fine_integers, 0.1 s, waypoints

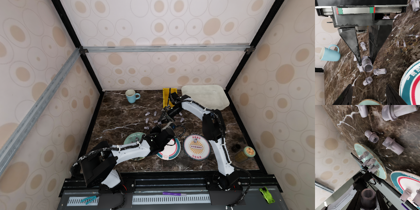R 359 50 106, -33 77 -54, -27 -63 -73, 22. L 297 57 131, 85 -4 -52, -44 -60 -67, 46. Camera -107 76 877, 62 -1 -78, -2 -100 0
35931,4962,10636,-21876,1259,5368,2159,29711,5730,13148,-21685,11159,-12413,4633

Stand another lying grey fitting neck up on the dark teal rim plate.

35172,5472,11719,-21326,1876,6317,1546,32167,5606,13053,-21124,10185,-12579,4762
